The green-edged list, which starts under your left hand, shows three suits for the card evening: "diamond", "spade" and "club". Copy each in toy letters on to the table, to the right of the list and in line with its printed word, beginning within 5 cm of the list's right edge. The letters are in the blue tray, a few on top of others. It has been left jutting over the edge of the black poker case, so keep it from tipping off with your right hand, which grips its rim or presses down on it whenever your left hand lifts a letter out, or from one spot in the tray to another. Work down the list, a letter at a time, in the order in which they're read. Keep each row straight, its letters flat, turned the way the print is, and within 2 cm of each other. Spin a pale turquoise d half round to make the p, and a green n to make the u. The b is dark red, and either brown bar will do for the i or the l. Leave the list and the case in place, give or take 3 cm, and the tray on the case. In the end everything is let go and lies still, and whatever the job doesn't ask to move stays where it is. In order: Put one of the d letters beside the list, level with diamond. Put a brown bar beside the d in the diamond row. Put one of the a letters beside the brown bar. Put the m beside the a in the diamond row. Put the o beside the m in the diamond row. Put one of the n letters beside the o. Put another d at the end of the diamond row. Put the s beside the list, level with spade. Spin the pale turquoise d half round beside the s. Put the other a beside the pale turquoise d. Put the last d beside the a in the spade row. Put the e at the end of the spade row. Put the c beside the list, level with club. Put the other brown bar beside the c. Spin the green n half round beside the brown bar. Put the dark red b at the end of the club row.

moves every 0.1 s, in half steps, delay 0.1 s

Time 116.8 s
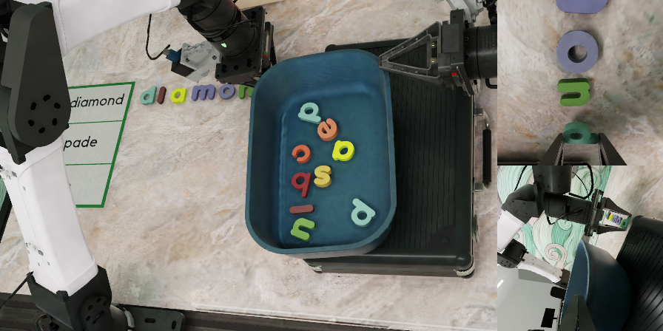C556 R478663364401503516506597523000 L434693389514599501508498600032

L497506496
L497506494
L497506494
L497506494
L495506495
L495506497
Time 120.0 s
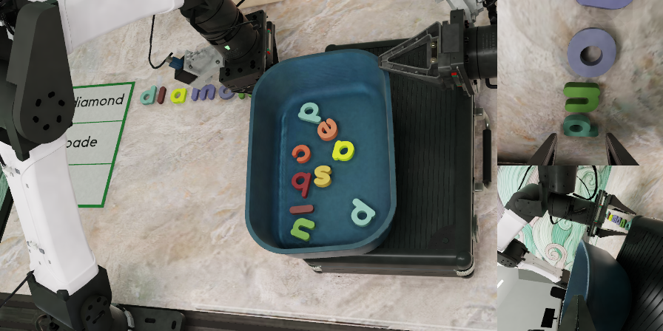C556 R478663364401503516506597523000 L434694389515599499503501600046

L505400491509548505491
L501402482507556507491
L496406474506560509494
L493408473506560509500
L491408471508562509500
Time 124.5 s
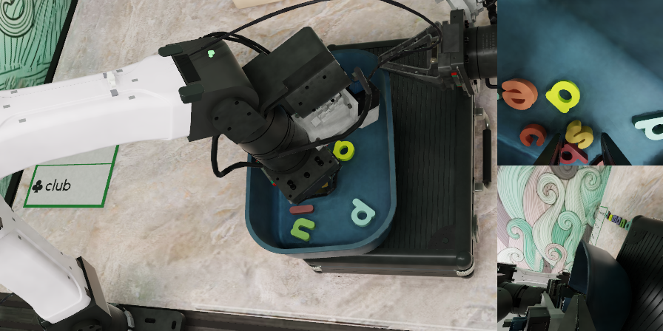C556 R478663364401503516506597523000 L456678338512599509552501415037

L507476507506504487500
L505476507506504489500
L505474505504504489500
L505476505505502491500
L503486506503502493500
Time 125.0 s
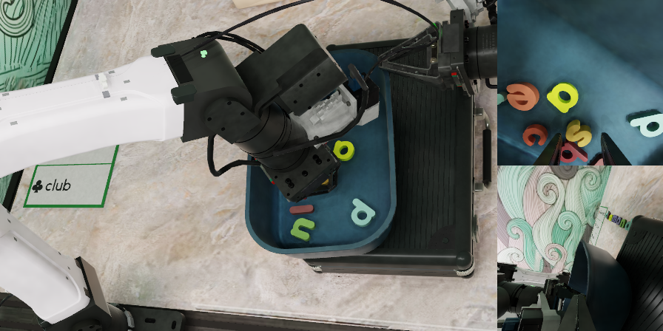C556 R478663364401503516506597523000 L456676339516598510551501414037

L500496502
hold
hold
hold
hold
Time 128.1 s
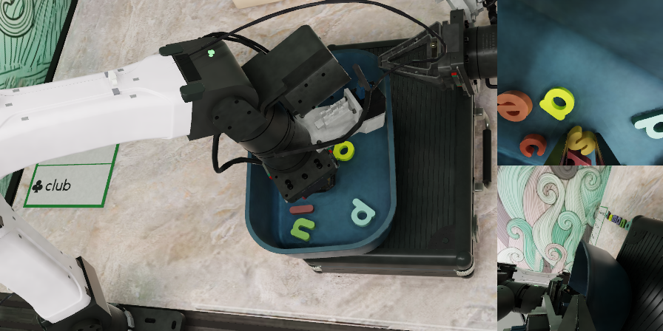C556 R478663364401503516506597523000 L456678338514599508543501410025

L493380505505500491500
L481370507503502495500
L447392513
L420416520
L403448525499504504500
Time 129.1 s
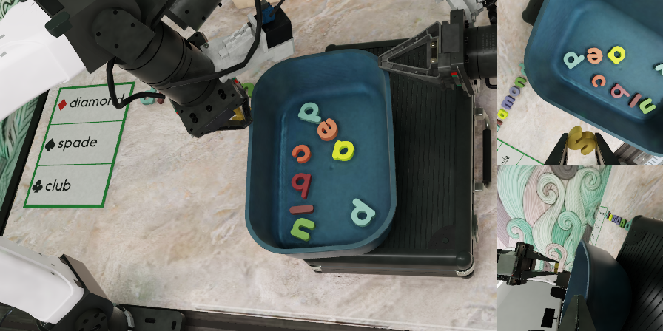C556 R478663364401503516506597523000 L437655351515598512545504411025

L445496510497512496500
L447502509499512494500
L445510510499512494500
L430516518499510494500
L452506516501508494500
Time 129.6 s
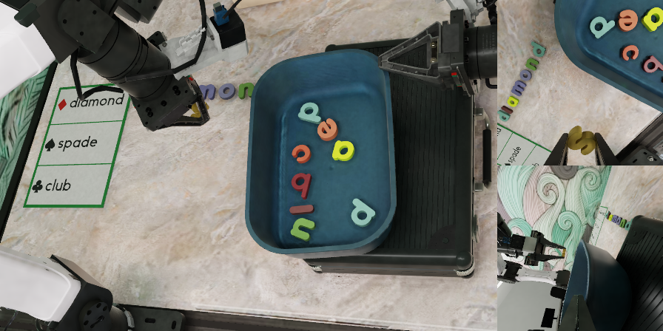C556 R478663364401503516506597523000 L422658356513599509544503410025

L460510517503512491500
L456518518505512491500
L443528522503510491500
L458518517505508493500
L465516520507512491500
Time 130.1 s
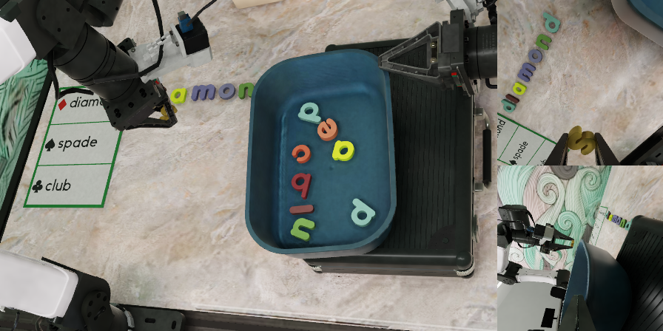C556 R478663364401503516506597523000 L409664362512599507544502410025

L463524523505512491500
L448536527503510491500
L463528521503508493500
L467532520503510493500
L462532525505510493500
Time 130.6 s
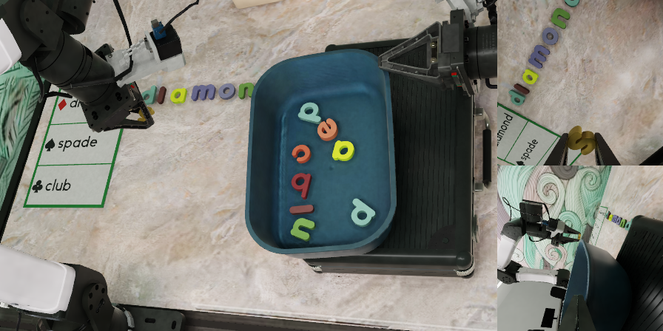C556 R478663364401503516506597523000 L398670366513599508542502409025

L448540529503508493500
L463532521503508493500
L467532522503510493500
L464536525505510493500
L456544526503508491500
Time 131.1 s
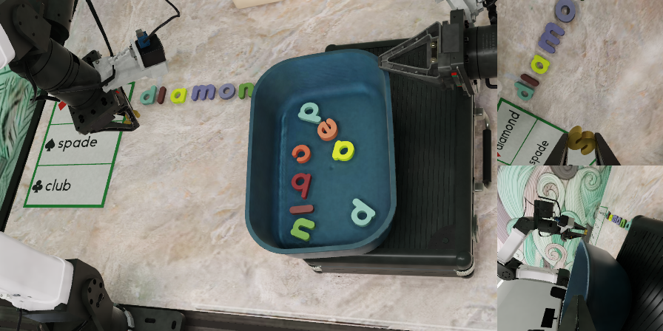C556 R478663364401503516506597523000 L388677372512599508540502408025

L467534520503506493500
L482532515505508493500
L492530512505508493500
L493534507503508493500
L493532505503506491500
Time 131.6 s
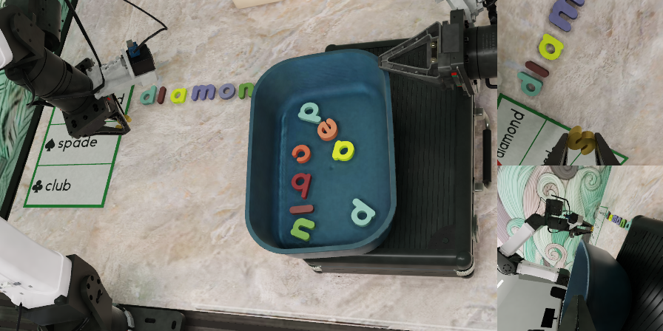C556 R478663364401503516506597523000 L380685375512599508539502408025

L497526505503504491500
L503520504503504493500
L506518501503502493500
L510518496501502492500
L509518494501502492500
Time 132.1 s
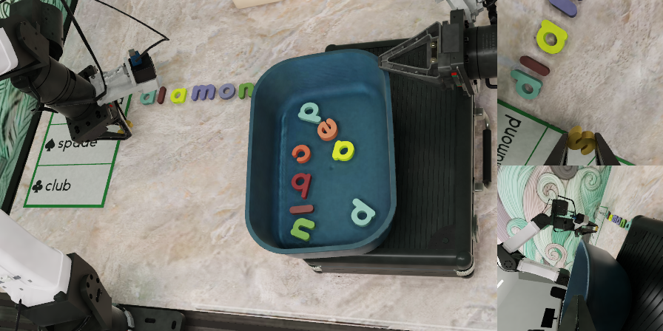C556 R478663364401503516506597523000 L378690377512599508537503407025

L510518496501502492500
L509514494501502492500
L509508494501500492500
L509502494501500492500
L511500494501500492500
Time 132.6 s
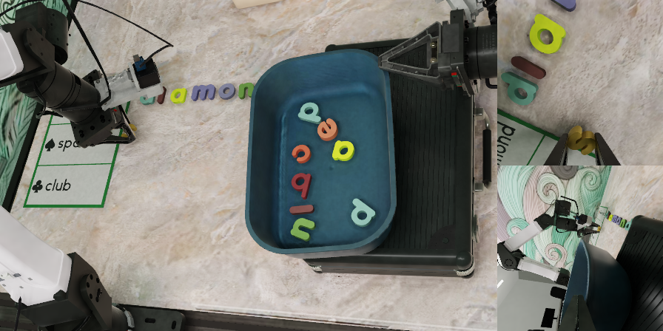C556 R478663364401503516506597523000 L378693377512599508536503407025

L511500492501500492500
L511500492501500492500
L509500492499500494500
L506496499
L504494499
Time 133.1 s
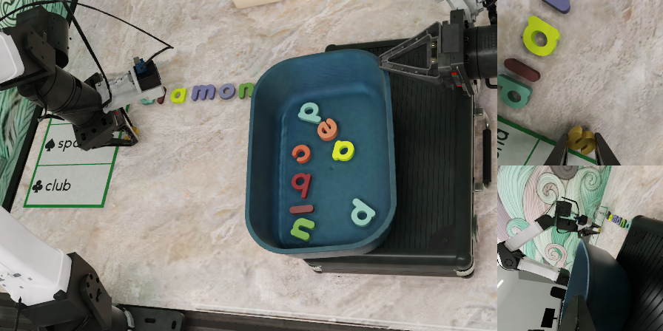C556 R478663364401503516506597523000 L379694376515599508537502407025

L502494500
L500496500
L500496500
L500496500
L500496502
L500496502
hold
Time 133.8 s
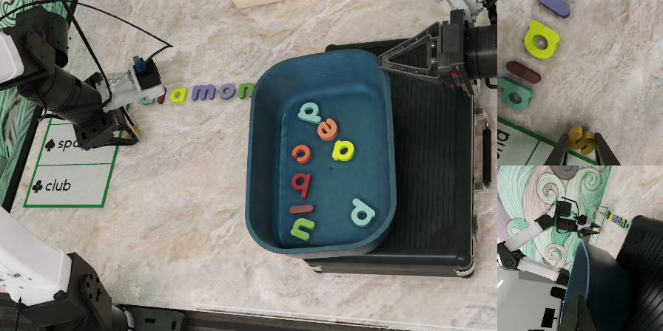C556 R478663364401503516506597523000 L379693376516598508537502407025

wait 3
L500504498
L499510496496498501500
L499512494
L498516490494498499500
L498518490492498499500
L500518490492500499500
L500518490492500499500
L500518490492500499500
L500518490492500499500
L501518492494500499500
L501516494494500499515
L499508496496500501515
L500504498498500500510
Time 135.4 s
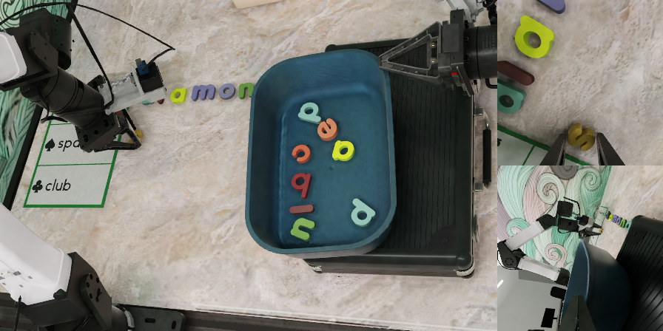C556 R478663364401503516506597523000 L379695375516599505537499407034

hold
L499482506508500501500
L498462514514500502500
L506436513514498502500
L516416509513498502500
L536408500508488501500
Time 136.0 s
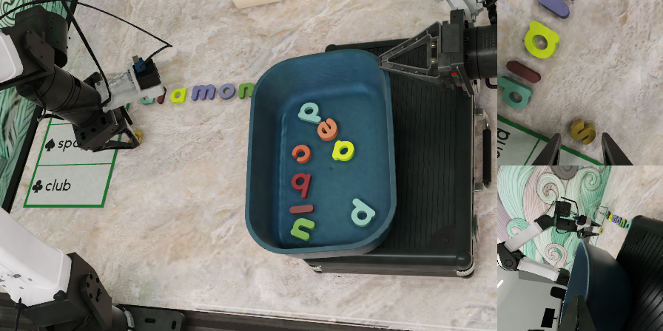C556 R478663364401503516506597523000 L379691376516598509537502407039

L556408494506478499500
L570418484501464496500
L572424481499452496500
L572428483499442496500
L573430487501438496500
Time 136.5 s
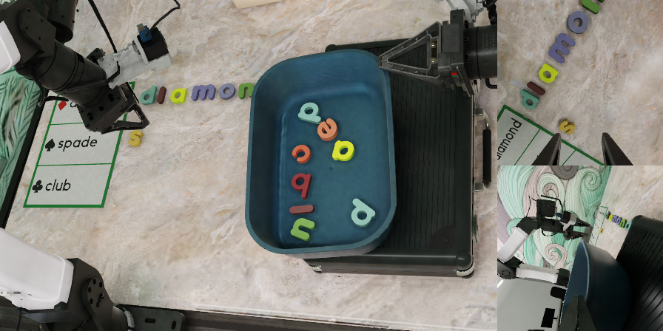C556 R478663364401503516506597523000 L392677374516598512547503412039

L571428490503434495500
L569428490505432495500
L570428492505430495500
L570428492507430495500
L570432492507432495500
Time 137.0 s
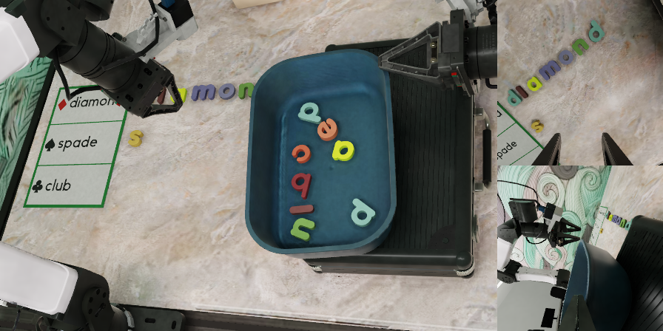C556 R478663364401503516506597523000 L410667371514598516572501431039

L568436492509432494500
L544450496510444496500
L544456498510444498500
L551460499508444499500
L545466502508454499500
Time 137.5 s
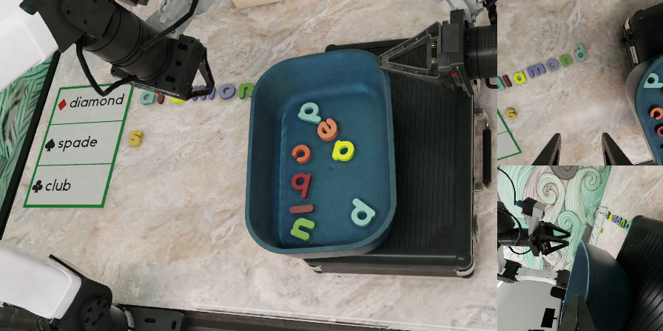C556 R478663364401503516506597523000 L424658368511597521589499455039

L553470501510452498500
L555476499510446498500
L547476502510454500500
L555480503512452498500
L555484503514446500500
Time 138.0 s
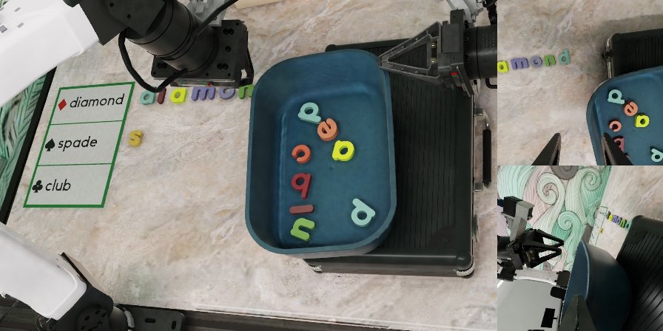C556 R478663364401503516506597523000 L437655365507597524597499476039

L548486506514454500500
L551502501514452500500
L549516502514446500500
L534510508514454500500
L528530509514458500500
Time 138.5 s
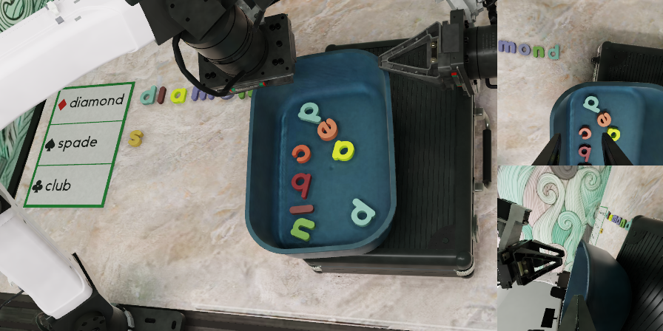C556 R478663364401503516506597523000 L449658363500596527600500500039

L515538514516458497500
L513536518518464497500
L508544513514474500500
L505540515514484500500
L501536516514488500500
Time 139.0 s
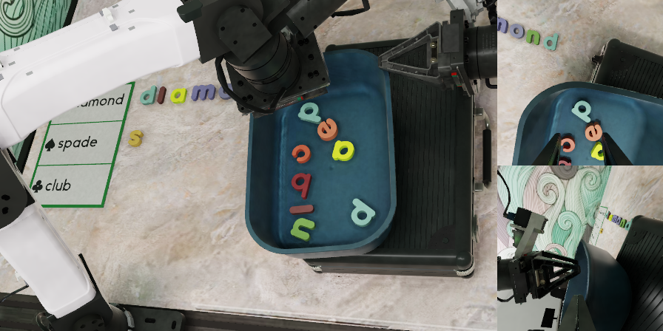C556 R478663364401503516506597523000 L452666362495596529598499519039

L501532516512492500500
L503524516512494500500
L505518515512496500500
L503516516513496502500
L500516514511496502500
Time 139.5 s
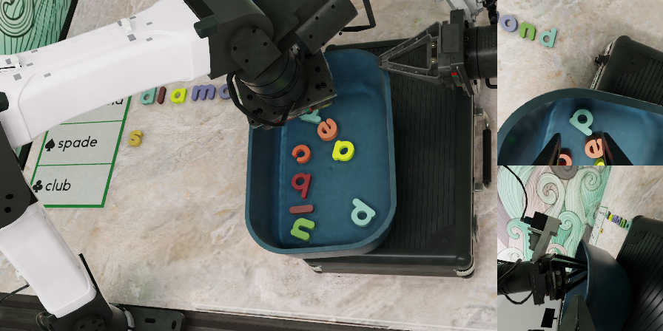C556 R478663364401503516506597523000 L452672363495595530598498522039

L498518513511496504500
L498518511511498504500
L498512511511498504500
L498506511511498502500
L498500513511498502500
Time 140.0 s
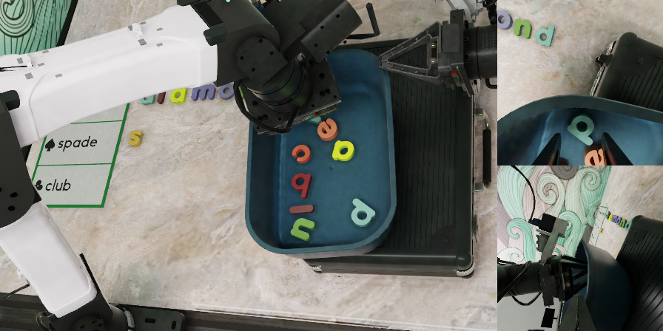C556 R478663364401503516506597523000 L452676363495595530598498522039

L496500511509498505500
L496498511509498505500
L496498511509498505500
L497498509509498503500
L499498506507498503500
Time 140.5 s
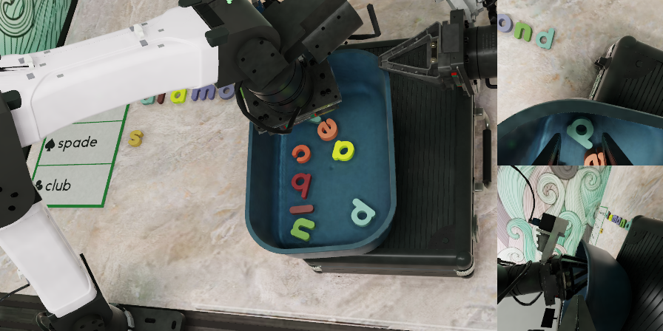C556 R478663364401503516506597523000 L452676364494594532597498522039

hold
hold
hold
hold
hold
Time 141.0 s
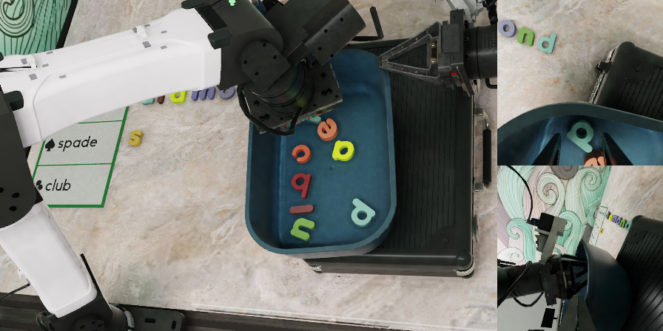C556 R478663364401503516506597523000 L452676364493593535597499523039

L500506498496502501500
L501514496496504503500
L499516496495504505500
L499518496495504505500
L499514496496504503500
L501508496
L502506498
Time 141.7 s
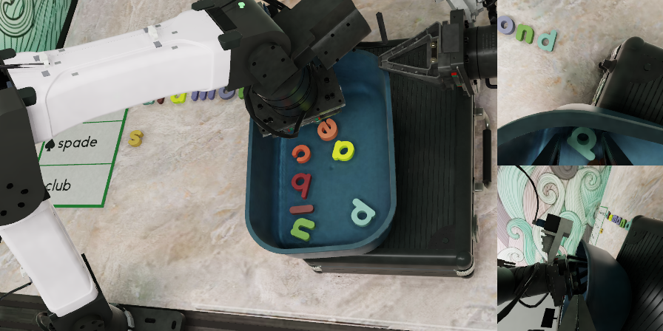C556 R478663364401503516506597523000 L451678364491594534597501523039

L499506496
L499506496496504503500
L499506496
L499504496
L499502496
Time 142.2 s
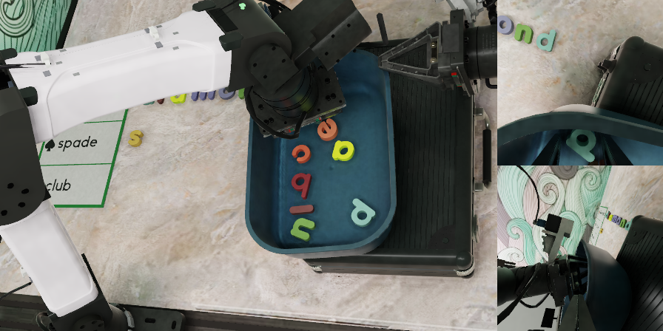C556 R478663364401503516506597523000 L452679364491594534597501523039

L499502496
hold
hold
hold
hold
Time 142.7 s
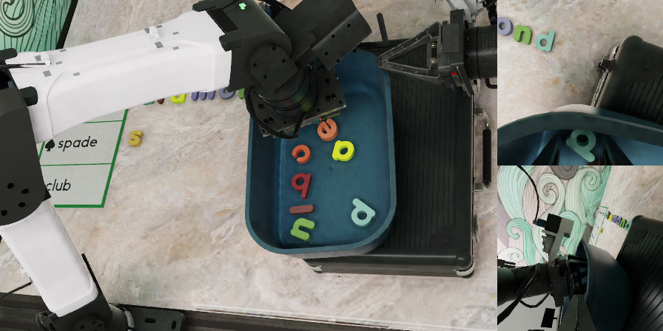C556 R478663364401503516506597523000 L452679364491594534598502521039

hold
L502502498498500498485
L502502498498500498484
L500502498498498500491
hold
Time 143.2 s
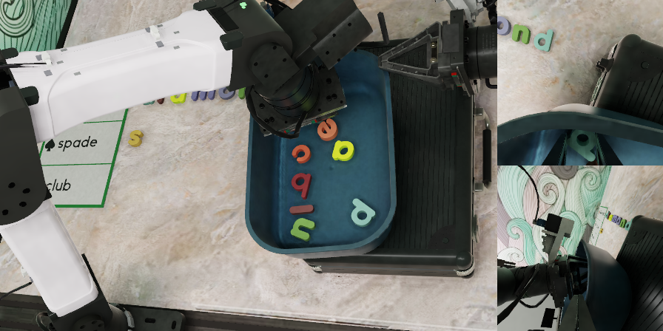C556 R478663364401503516506597523000 L452679364491594533598502521027

L500482500503498495500
L502464502506498489500
L502434500506504489500
L500404500507508491507
L491372506507522493500
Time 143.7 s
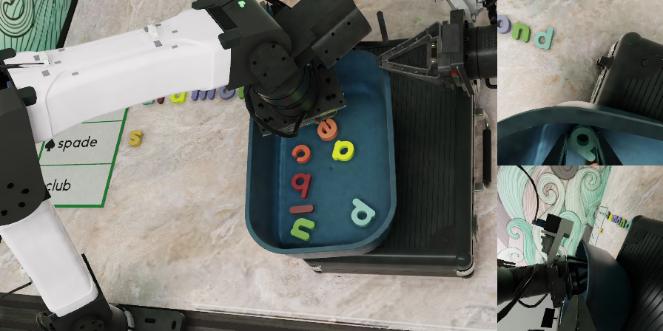C556 R478663364401503516506597523000 L452677363492594532598502520027

L482356511507534493500
L451376512507544495500
L426404517506548499500
L431436514504540501500
L429466512505540503500
